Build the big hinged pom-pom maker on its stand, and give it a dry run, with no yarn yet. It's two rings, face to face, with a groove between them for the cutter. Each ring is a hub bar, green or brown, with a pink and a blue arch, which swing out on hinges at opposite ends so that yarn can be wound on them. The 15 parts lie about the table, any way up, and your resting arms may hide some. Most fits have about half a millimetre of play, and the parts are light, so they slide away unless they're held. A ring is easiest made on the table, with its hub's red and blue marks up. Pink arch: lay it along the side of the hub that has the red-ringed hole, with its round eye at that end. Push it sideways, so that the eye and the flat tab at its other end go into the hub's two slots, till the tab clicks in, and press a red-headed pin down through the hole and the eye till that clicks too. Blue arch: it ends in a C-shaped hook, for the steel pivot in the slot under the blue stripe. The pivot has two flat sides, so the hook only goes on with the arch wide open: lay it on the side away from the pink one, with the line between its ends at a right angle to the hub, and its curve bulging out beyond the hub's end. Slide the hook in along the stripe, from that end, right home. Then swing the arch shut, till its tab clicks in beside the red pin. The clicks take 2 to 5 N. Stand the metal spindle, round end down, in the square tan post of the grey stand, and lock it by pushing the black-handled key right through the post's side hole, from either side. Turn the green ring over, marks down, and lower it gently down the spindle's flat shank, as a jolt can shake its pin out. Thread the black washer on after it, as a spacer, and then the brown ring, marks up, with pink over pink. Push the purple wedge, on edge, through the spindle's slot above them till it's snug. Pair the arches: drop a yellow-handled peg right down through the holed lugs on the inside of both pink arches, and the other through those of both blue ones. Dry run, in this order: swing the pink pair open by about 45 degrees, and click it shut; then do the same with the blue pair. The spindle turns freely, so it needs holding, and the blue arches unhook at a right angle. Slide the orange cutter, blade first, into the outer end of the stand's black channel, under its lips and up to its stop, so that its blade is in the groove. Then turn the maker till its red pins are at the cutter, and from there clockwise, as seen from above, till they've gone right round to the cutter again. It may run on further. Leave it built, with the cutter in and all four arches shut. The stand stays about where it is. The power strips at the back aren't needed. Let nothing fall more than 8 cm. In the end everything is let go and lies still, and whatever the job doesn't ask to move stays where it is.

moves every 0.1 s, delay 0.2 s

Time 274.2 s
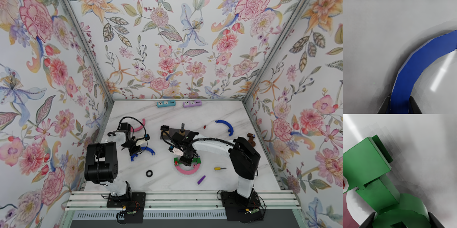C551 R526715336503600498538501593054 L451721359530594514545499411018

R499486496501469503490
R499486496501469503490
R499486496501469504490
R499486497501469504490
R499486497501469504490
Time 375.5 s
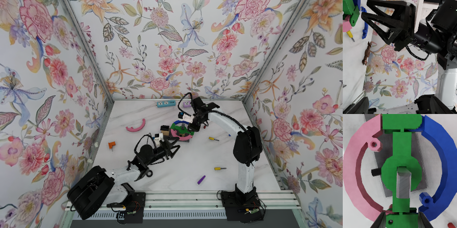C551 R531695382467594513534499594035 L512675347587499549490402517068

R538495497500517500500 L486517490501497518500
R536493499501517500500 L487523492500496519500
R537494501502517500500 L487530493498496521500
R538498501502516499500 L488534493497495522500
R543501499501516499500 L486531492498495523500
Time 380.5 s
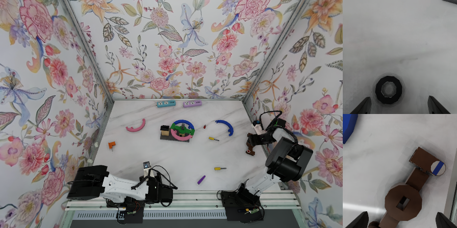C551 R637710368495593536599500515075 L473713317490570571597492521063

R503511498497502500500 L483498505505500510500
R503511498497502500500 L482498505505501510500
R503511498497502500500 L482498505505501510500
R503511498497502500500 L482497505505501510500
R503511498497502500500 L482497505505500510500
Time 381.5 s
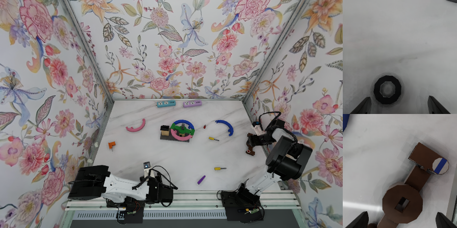C551 R638713368495594533599501514075 L474714317490570571597492521063

R501507501500501500493 L482497505505500510500
R500512503500501500493 L483497504504500509500
R500512502 L484498503504500509500
R499512502 L484498503503500509500
R500510503 L485498503503500509500
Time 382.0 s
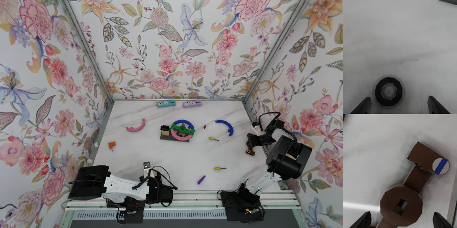C551 R638714368495594533599501513068 L473714318490569572597492521063

R500510504 L485498503503500508500
R499510503 L485498503503500508500
R499510503 L485498503503500508500
R499507502 L485498503503500508500
R499506503 L485498503503500508500
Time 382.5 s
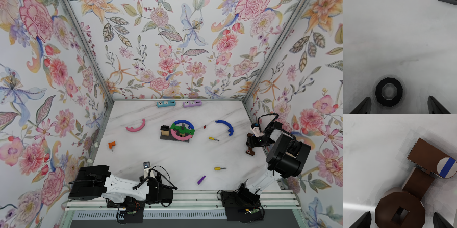C551 R638719368495594533599501512068 L473714318490568572598493521063

R498506503 L485498503503500508500
R498505502 L487498502503500507500
R498504501 L491498501502500505500
R498503501 L495499501501500503500
R498502501 L497499501
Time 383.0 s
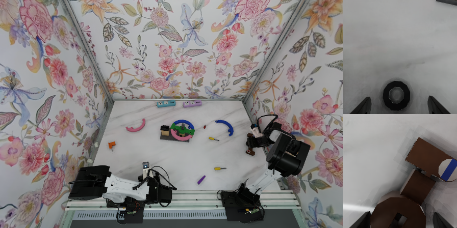C551 R639721369496594533599501512068 L470713318486566573598497521063

R498502500 L498500500
R497501500
R497501500
R497501500 L498500500
R497501500 L498500500
R497501500
R498501500
hold
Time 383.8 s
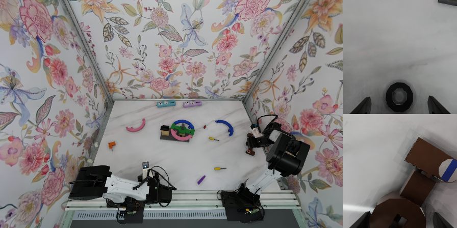C551 R639721369496594533599500512068 L470713318485566574598499521063

hold
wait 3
R499500500500500500460 L500506502500501500493
R500500500500500500460 L500511504500502500493
R499500500500500500460 L501511504
R499500500500500500460 L505511504
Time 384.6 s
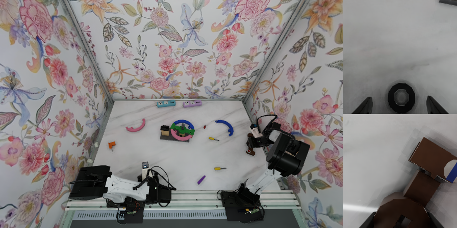C551 R639722369496594533599500512053 L468714319484565574598500521058

R499500500500500500460 L508510504500502497500
L507511504500501497500
L507510505500501497500
L507509505500501497500
L508507504500502497500
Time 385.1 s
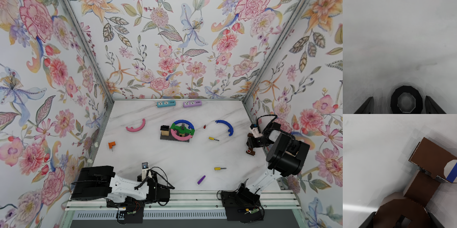C551 R639722369496594533599500512054 L467718320484565574598501520056

L508507503500502497500
L508506503
L506505503
L506503502
L506501502
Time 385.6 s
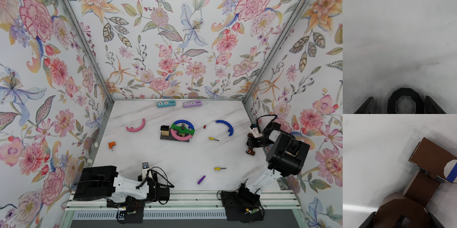C551 R639722369496594533599500512054 L467721321485565574598500519056

L506500502
L505500502
L505500501
L505500501
L505500501
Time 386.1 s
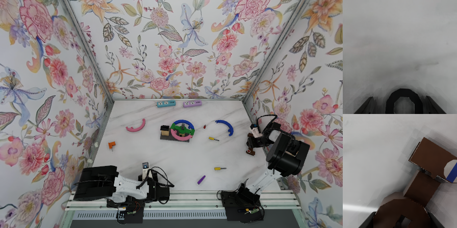C551 R639722369496594533599500512054 L468721321486565574598500519056

L505500501
L505500501
L505500501
L504500501
L503500501
L502500501
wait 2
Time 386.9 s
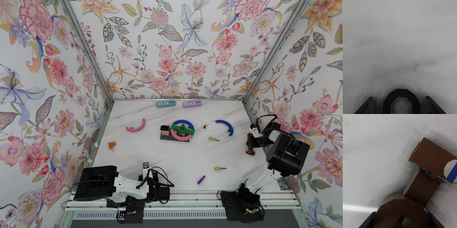C551 R638722369496594533599500512054 L469721321487565574598499518056

hold
hold
L501500500500500500460
L501500499500500500460
L501500499500500500462
